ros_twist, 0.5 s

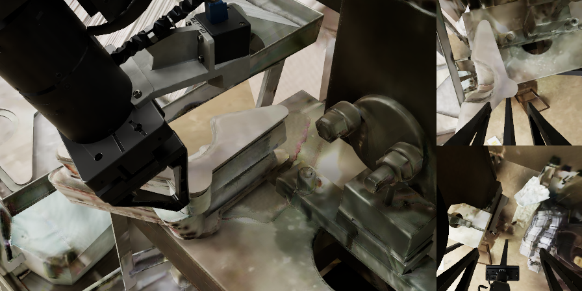R 279 -352 303, 47 1 -88, 1 -100 -1, 93. L 243 153 102, 34 -27 -90, -56 -83 3, 57. Camera -26 -47 460, 62 34 -70, 49 -87 0

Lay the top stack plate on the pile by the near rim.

right_twist: {linear: {x: 0.000, y: 0.000, z: 0.000}, angular: {x: 0.00, y: 0.00, z: 0.00}}
right_gripper: {position: 0.093}
left_twist: {linear: {x: 0.000, y: 0.000, z: -0.001}, angular: {x: 0.00, y: 0.00, z: 0.00}}
left_gripper: {position: 0.057}
